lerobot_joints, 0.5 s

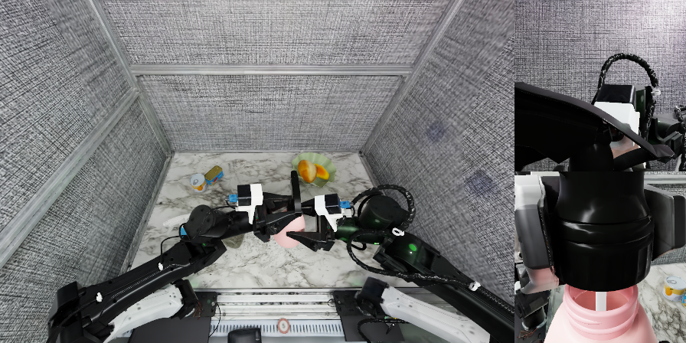R joints 46 48 49 -7 -34 -3, 141 -23 366, 19 98 -9, 98 -19 1, 65. L joints -52 61 44 43 29 -13, 142 -17 438, 9 -92 38, -99 -10 0, 30. Camera -55 65 796, 64 0 -77, -1 -100 0
{"right_j1.pos": 46.1, "right_j2.pos": 47.6, "right_j3.pos": 49.4, "right_j4.pos": -7.4, "right_j5.pos": -33.7, "right_j6.pos": -2.7, "right_grip.pos": 70, "left_j1.pos": -52.5, "left_j2.pos": 60.5, "left_j3.pos": 44.0, "left_j4.pos": 42.7, "left_j5.pos": 28.5, "left_j6.pos": -13.1, "left_grip.pos": 32}

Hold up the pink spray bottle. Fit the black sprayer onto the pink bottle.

{"right_j1.pos": 46.0, "right_j2.pos": 47.7, "right_j3.pos": 49.5, "right_j4.pos": -7.6, "right_j5.pos": -34.2, "right_j6.pos": -2.8, "right_grip.pos": 26, "left_j1.pos": -52.6, "left_j2.pos": 61.5, "left_j3.pos": 39.8, "left_j4.pos": 48.9, "left_j5.pos": 29.9, "left_j6.pos": -13.9, "left_grip.pos": 0}
